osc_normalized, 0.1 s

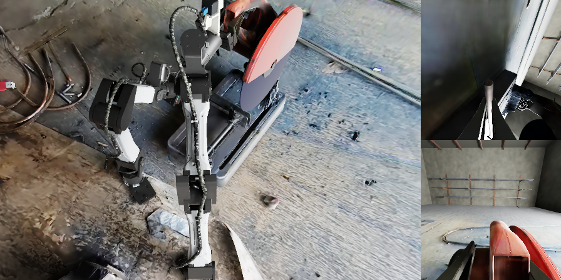R 393 209 542, 92 33 23, 33 -94 3, 56. L 341 389 77, 78 9 -62, 59 21 78, 10. Camera -89 -385 1169, 29 42 -86, 82 -57 0

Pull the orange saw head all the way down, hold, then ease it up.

[0.000, 0.000, 0.000, 0.000, 0.000, 0.000, -0.21, 0.000, 0.000, 0.000, 0.000, 0.000, 0.000, 1.00]
